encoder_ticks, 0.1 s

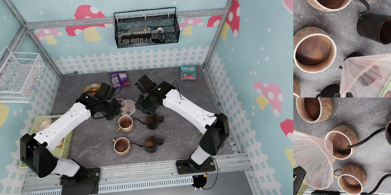R joints 41 91 88 -63 -11 69, 258 -35 218, 17 41 -90, -38 -81 -44, 36. L joints -36 86 74 -52 9 -71, 276 73 185, 26 -39 -89, 48 -74 46, 7. Camera -137 -48 933, 55 -3 -84, -8 -100 -2
2518,3089,3052,1335,1922,2830,36,1636,3024,2895,1454,2150,1241,7

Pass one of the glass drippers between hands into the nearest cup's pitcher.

2523,3095,3054,1354,1929,2827,36,1634,3027,2892,1441,2161,1253,0
